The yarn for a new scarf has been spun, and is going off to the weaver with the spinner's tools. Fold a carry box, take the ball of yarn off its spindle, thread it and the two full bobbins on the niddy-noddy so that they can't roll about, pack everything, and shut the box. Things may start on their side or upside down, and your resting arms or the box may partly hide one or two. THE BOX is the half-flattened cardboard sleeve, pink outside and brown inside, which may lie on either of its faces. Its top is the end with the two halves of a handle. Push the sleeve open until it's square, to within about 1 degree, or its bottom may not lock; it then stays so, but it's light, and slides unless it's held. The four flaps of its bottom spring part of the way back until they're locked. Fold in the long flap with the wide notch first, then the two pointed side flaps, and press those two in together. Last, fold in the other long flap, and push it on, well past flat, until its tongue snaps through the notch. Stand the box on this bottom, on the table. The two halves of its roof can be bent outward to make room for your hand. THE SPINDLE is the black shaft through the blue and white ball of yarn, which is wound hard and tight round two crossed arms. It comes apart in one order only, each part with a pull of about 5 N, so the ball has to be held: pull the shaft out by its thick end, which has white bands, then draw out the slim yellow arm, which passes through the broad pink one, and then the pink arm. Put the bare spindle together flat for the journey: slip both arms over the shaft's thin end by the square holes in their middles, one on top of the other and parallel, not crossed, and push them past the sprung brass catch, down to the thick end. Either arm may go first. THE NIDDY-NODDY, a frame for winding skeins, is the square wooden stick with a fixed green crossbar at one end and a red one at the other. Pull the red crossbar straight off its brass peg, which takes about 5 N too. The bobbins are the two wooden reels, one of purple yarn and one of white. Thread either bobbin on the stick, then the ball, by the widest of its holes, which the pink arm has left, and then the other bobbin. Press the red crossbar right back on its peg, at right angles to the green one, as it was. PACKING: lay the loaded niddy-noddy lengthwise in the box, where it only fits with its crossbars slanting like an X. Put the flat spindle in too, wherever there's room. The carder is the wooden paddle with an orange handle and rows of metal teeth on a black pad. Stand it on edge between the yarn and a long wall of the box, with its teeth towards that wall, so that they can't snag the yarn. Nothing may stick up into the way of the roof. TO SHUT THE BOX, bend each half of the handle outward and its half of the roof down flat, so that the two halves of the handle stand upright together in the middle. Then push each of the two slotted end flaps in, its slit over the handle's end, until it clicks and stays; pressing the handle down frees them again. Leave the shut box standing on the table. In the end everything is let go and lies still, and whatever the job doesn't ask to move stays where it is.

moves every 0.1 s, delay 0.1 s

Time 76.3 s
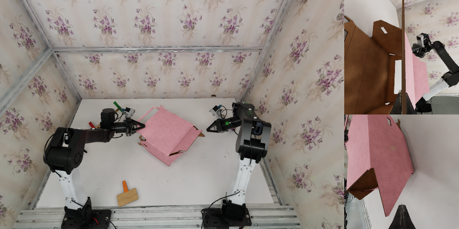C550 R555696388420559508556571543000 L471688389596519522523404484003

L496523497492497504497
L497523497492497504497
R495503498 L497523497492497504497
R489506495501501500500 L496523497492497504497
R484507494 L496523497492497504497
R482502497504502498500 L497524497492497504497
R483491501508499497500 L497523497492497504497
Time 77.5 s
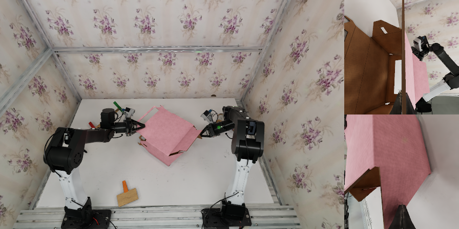C550 R543699382419558496548571551000 L471688389596519522523404484003

R481497488500490502500 L496523497492497504497
R481497492500494505500 L497523497492497504497
R480497499499497511500 L497523497492497504497
R477497502498499517500 L496523497492497504497
R477497505499499515500 L496523497492497504497
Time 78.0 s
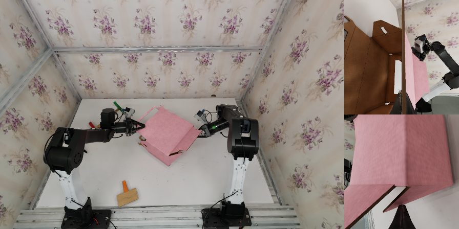C550 R535699379415551488538575554000 L471688389596519522523404484003

R477494508501499511500 L497523497492497504497
R485490507503500507500 L496523497492497504497
R493490507504500504500 L497523497492497504497
R507492505504501499500 L497523497492497504497
R516493502504501494500 L496523497492497504497
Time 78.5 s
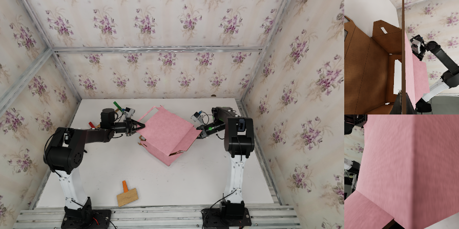C550 R530700379411544486531579552000 L471688389596519522523404484003

R523492500505501487500 L496523497492497504497
R529492498506500481500 L497523497492497504497
R537485494506500483500 L497523497492497504497
R543480490505500486500 L496523497492497504497
R542475476510503489500 L497523497492497504497
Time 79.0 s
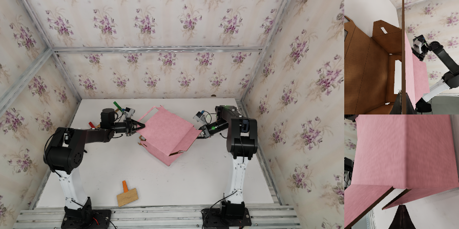C550 R538699378417554488540574554000 L471688389596519522523404484003

R538471464515504490500 L497523497492497504497
R523473458527506491500 L496523497492497504497
R511479466538508490500 L497523497492497504497
R503491481542510492500 L497523497492497504497
R501497499542512494500 L496523497492497504497
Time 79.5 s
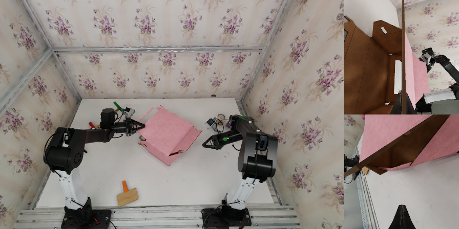C550 R545692357421560508550557565000 L471688389596519522523404484003

R500496512543512498500 L496523497492497504497
R498493515544512501500 L497523497492497504497
R496489517543510503540 L497523497492497504497
R494486520542508503540 L497523497492497504497
R492485527538506503540 L496523497492497504497
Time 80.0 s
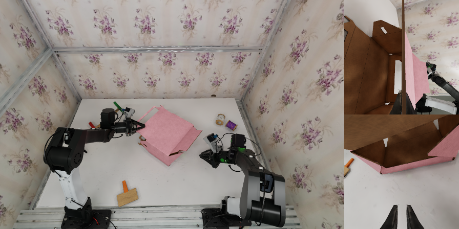C550 R542699352423550540558530576039 L471688389596519522523404484003

R490486528536505503540 L496523497492497504497
R489485530533504504540 L497523497492497504497
R489484530530505504527 L497523497492497504497
R488479525529505505511 L497523497492497504497
R488472521530505505500 L497523497492497504497
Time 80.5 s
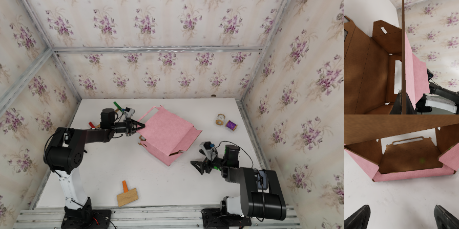C550 R535705353420535549557517580091 L471688389596519522523404484003

R495468520526506504500 L497523497492497504497
R501466522522507502500 L496523497492497504497
R505467522519507501500 L496523497492497504497
R505475517514506500500 L497523497492497504497
R505480514511506500500 L497523497492497504497
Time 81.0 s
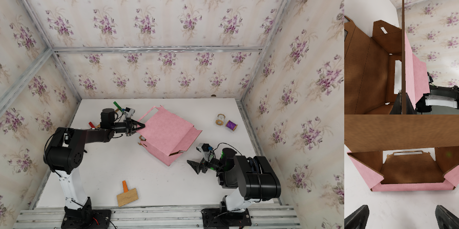C550 R532701355420524554557506582091 L471688389596519522523404484003

R505484512508505500500 L497523497492497504497
R504486510507504500500 L496523497492497504497
R503489507506503500500 L496523497492497504497
R502491506505502500500 L497523497492497504497
R501495503503501500500 L497523497492497504497
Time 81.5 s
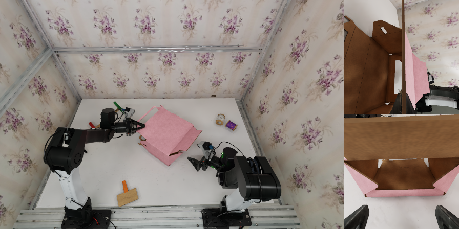C550 R533698358422521559561501579091 L471688389596519522523404484003

R500498501 L496523497492497504497
L496523497492497504497
L497523497492497504497
L497523497492497504497
R496501503 L497523497492497504497
R493501506500499500500 L496523497492497504497
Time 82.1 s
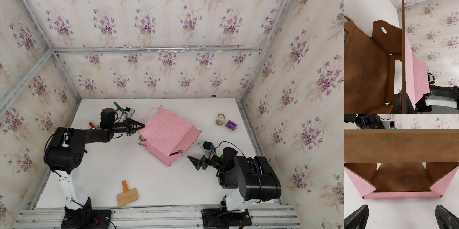C550 R533697358423520560561500579091 L471688389596519522523404484003

R492501508 L497523497492497504497
R495502509 L497523497492497504497
R496502509500500500500 L497523497492497504497
R496503509 L496523497492497504497
R494503510499499500500 L496523497492497504497
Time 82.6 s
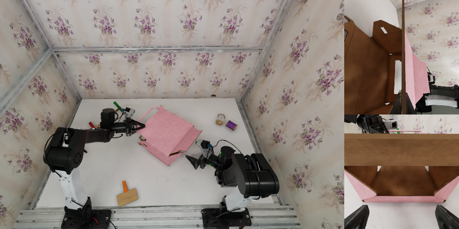C550 R531697360421520558560500580091 L471688389596519522523404484003

R494503510 L497523497492497504497
R496502508 L497523497492497504497
R498503505 L496523497492497504497
R499504503 L496523497492497504497
R500504503 L496523497492497504497
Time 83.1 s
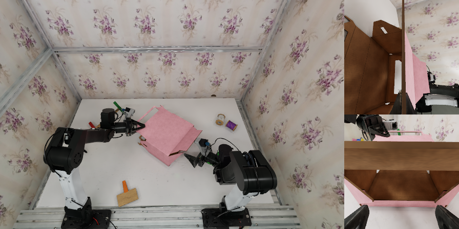C550 R529697362421519558559499581091 L471688389596519522523404484003

R500504503 L497523497492497504497
R500504503 L496523497492497504497
R500503503 L497523497492497504497
R500501502 L497523497492497504497
L497523497492497504497
